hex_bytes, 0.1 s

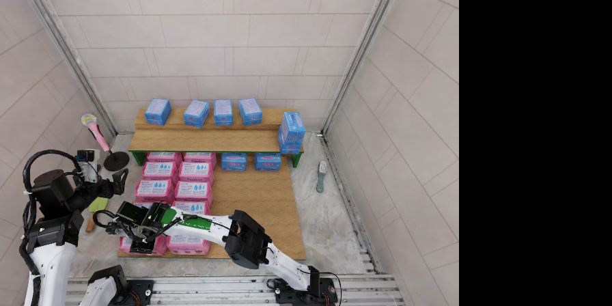R -311 767 251, -47 88 6, -1 6 -100, 69. L -377 558 393, 15 34 93, -99 -1 17, 92. Camera 860, -1 77 64, 100 1 0

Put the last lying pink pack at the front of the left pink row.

8067FA800800800800B2E8067FD801800800800013
